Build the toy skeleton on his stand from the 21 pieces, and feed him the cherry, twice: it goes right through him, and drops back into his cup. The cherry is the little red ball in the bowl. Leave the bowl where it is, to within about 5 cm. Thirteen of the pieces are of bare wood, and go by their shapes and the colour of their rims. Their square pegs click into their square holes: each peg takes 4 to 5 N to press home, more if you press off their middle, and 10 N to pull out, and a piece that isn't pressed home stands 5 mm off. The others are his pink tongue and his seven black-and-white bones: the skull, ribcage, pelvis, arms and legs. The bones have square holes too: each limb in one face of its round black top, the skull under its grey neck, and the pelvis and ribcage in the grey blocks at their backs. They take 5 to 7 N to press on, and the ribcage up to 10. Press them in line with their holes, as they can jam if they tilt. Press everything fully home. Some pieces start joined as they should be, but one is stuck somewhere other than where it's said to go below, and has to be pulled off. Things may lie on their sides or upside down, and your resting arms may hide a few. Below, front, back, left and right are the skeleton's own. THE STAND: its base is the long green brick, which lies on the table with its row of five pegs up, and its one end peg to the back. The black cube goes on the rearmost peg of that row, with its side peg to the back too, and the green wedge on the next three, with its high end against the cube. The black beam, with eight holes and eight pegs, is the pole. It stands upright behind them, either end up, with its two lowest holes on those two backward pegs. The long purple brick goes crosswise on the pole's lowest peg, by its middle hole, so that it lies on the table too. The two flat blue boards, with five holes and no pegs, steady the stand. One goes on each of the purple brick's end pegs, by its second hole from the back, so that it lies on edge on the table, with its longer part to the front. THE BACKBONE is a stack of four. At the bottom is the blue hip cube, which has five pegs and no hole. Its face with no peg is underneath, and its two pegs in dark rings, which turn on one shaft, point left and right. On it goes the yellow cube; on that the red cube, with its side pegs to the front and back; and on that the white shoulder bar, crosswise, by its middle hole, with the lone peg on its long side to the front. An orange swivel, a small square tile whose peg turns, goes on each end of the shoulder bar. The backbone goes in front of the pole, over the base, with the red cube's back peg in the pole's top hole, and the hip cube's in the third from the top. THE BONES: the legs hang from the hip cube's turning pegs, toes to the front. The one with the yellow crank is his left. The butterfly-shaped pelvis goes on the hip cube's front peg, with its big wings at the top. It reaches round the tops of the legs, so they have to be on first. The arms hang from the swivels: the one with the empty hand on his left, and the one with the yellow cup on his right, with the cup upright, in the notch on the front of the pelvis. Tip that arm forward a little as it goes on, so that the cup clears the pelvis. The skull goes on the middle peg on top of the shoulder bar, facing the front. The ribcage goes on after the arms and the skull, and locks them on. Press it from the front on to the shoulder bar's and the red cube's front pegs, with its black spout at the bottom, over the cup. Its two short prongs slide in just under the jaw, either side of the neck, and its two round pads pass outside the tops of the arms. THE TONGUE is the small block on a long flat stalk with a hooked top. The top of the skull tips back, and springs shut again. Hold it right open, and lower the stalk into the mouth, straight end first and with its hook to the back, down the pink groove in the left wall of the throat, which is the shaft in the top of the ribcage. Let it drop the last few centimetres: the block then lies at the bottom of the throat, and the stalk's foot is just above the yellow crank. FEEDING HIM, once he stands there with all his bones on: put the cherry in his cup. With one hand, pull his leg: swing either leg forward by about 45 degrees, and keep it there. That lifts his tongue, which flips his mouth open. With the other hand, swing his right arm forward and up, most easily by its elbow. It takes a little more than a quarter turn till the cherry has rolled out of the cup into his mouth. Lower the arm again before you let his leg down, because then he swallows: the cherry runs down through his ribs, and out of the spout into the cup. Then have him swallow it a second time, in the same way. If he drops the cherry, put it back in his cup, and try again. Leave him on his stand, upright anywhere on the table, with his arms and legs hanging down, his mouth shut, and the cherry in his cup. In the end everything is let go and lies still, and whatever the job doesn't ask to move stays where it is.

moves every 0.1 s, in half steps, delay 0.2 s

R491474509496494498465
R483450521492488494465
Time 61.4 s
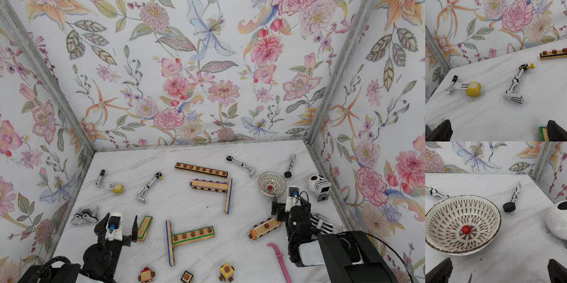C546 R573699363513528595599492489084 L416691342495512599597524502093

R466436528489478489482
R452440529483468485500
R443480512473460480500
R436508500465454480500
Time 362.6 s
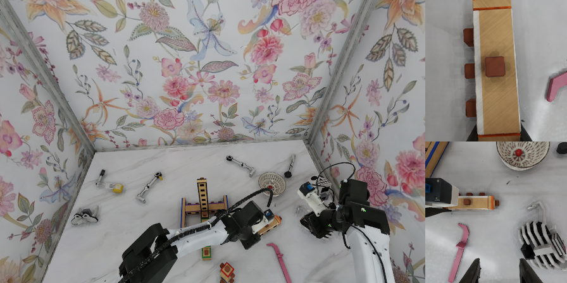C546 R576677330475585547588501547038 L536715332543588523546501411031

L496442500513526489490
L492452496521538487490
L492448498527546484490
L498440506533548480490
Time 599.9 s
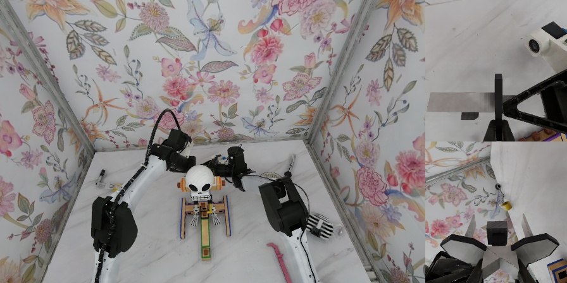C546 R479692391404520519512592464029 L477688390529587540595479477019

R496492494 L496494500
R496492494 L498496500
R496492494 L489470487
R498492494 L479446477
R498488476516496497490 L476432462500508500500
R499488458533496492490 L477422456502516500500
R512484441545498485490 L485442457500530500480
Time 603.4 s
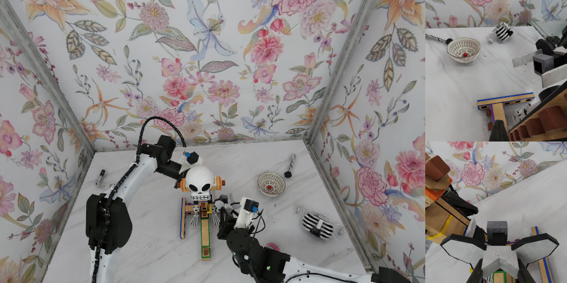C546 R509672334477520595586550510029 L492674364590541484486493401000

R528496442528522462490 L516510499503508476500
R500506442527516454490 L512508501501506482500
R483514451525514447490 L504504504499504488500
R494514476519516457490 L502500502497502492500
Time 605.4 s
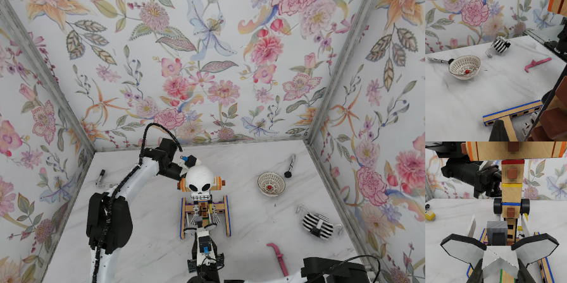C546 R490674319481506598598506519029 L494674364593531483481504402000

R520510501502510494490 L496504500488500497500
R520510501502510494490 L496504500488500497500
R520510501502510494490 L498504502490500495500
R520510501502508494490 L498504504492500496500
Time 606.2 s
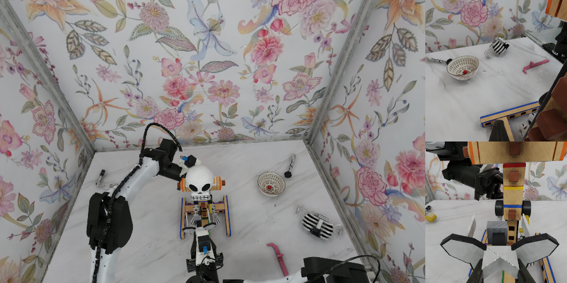C546 R489673319481505598598506518029 L494674363594530482480502402000

R520510501502508494490 L498506504494500498500
R526514502502512492490 L498506504494500498500
R532516502503514490490 L498506504494500498500
R534520502503514490490 L498504504494500498500
R534524502503514490490
R530522502503510490490
R524522501501508490490 L498496500
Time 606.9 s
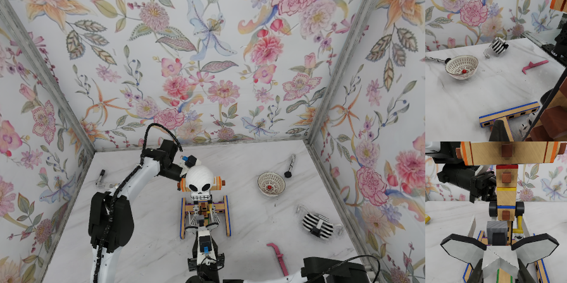C546 R492673320486504599599505514029 L494675364594529481480499402000

R516516501500504494490
R506510498500500496490
R500508498498498498490
R496504498498496500490
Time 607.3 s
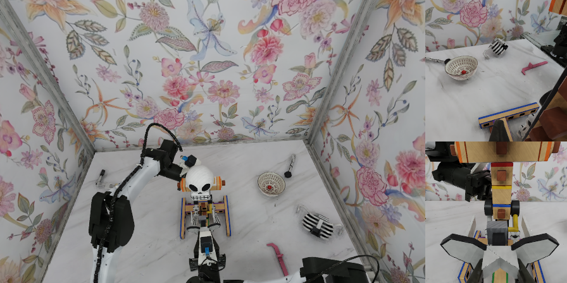C546 R493674320487504599599504512029 L494675363594529480480499402000

R494504498
R496504498
R496504498
R498504498
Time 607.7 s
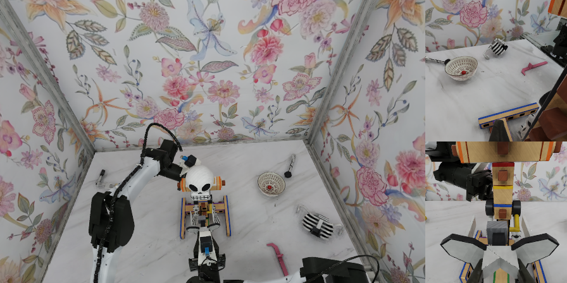C546 R492674320486504599599504513029 L494674363594529480480499402000

R498504498
R498504500
hold
R498504500
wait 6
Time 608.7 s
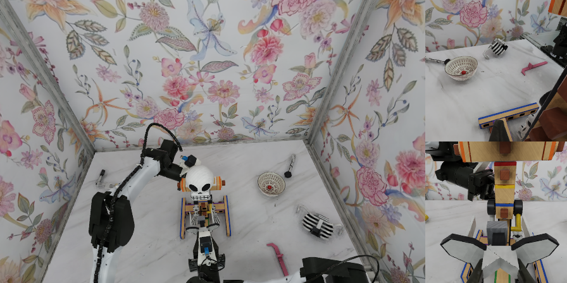C546 R492674320486505599599504514029 L494674363594529480480499402000

hold
hold
hold
hold
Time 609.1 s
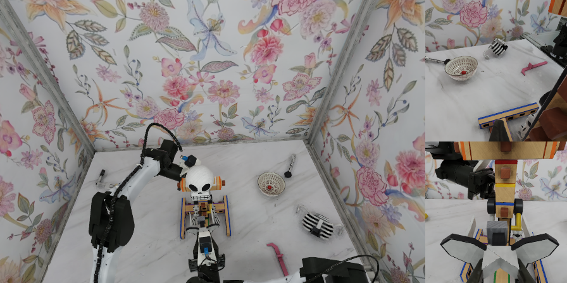C546 R492674320486505599599503514029 L494674363594529480480499402000

R500498508500504500490 L500500494
R501500516500508500490 L499500490
R503500520500510500490 L497502486
R507502522500512498490 L497500484500498500500
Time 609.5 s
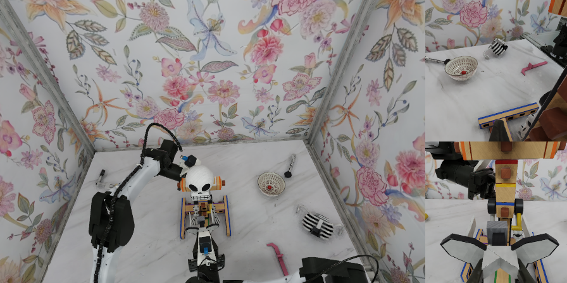C546 R491674320486505599599504514029 L494675363594529480480499402000

R509502523500512498490 L497490484
R511500523502512498490 L497476484506498498500
R511500523502514498490 L497466484510498499500
R513498521502514498490 L497468484508498499500
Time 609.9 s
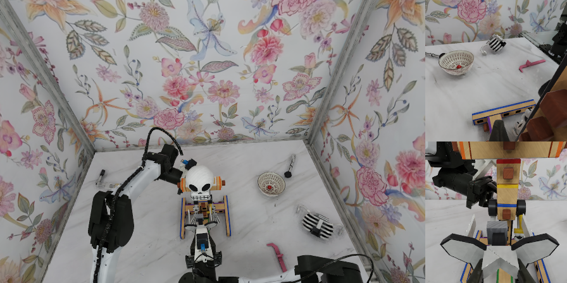C546 R490675323489506599599503511029 L494679361594529480480495402000

R511494515502512500490 L497472488508498499500
R513496511502510500490 L497476492506498500500
R515498509502508500490 L496478494
R516498507502508498490 L496478494
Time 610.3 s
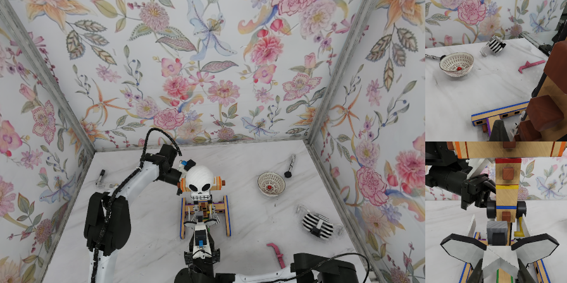C546 R490675324491506599600503508029 L494678360594529481481497402000

R514498507502508498490 L498478494
R514498507502508500490 L498478494
R514496507502508500490 L496478494
R514496507502508500490 L496478494
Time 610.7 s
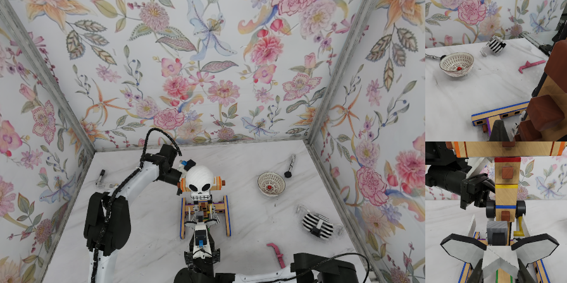C546 R490675324492506599600503508029 L494678360594529481481497402000

R514496507504508500490 L496478494
R514496507504508500490 L498478494
R514494507504508500490 L496478494
R514496507502508498490 L496478494
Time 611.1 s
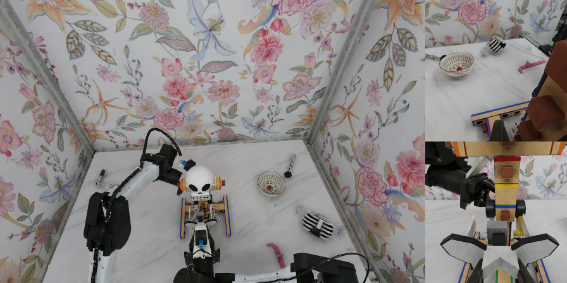C546 R490675324492506599600504508029 L494678360594529481481497402000

R514494507502506498490 L496478494
R517492509504510498490 L498478494
R523490511504512498490 L498478494
R525490514504512498490 L496478494
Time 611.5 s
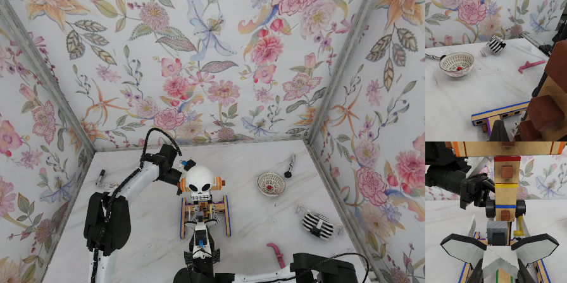C546 R490675324492506599600503508029 L494678360594529481481497402000

R525490514504512498490 L496478494
R521490509504510496490 L496478494
R520490507504510498490 L498478494
R514492503504506498490 L498478494
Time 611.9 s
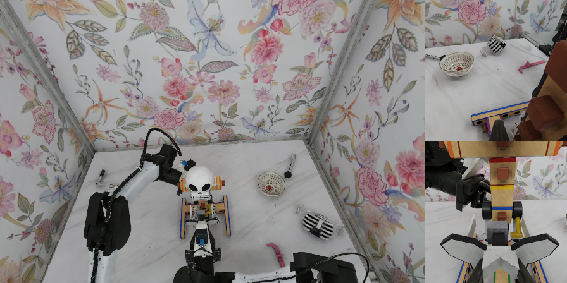C546 R491675325494506600600503506028 L494678360594529481481497402000

R508494500502502500490 L496478494
R506496500 L496478494
R508496502 L496478494
R510496503 L498478494
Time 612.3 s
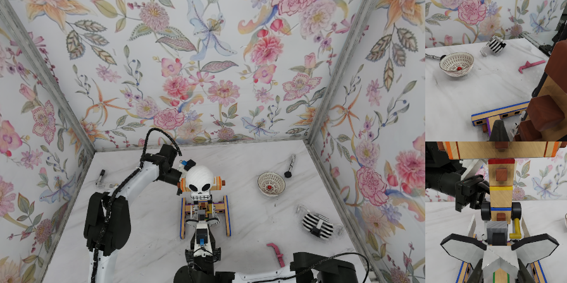C546 R491675325494506600600503505028 L494678360594529481481496402000

R510496503 L498478494
R510496503 L498478494
R510496503 L496478494506498500500
R510496503 L496478494506498500500
R508496502 L496480494
R508496502 L498484496
R508496502 L498488496
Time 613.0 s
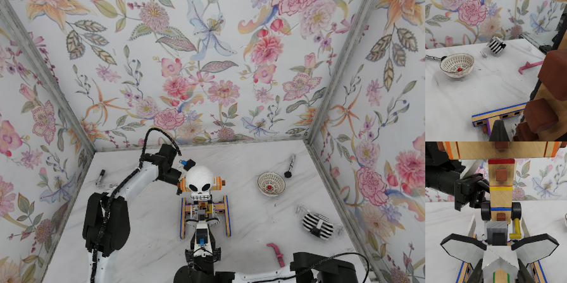C546 R491675325494506600600503505028 L494676360594529481481498402000

R508496502 L498490496
R508498502 L498490496
R508498500 L498490496
R508498500 L496490496
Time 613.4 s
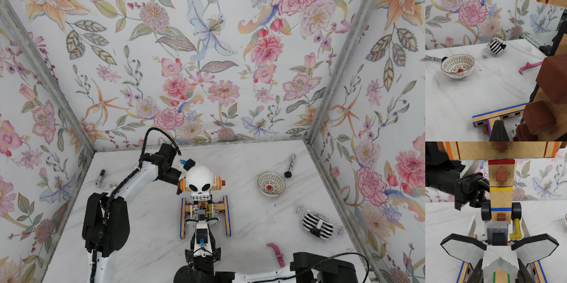C546 R491675325494505600600504505028 L494676360594529481481498402000

R508498500 L496490496
R508498500 L498490494
R508498500 L498490494
R508498500 L498490494
R508498500 L496488496
R508498500 L496488496
R508498502 L496488496
R510498503 L498490494
R508498500 L498488494
R508498500 L498490496
R508500500 L498492498
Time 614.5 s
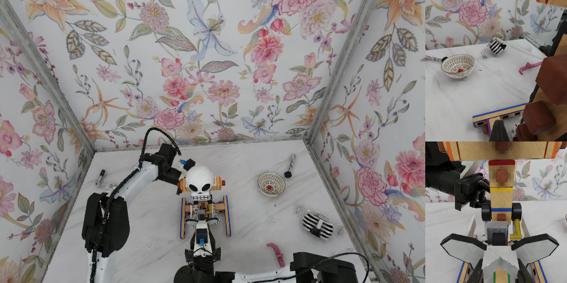C546 R491674325494505600600504505028 L494676360594529481481498402000

R508500500 L498494498
R508500500 L498494498
R508500500 L498494498
R508500500 L498494496
R508500500 L498494498
R508500500 L498494498
R506500500 L498494498
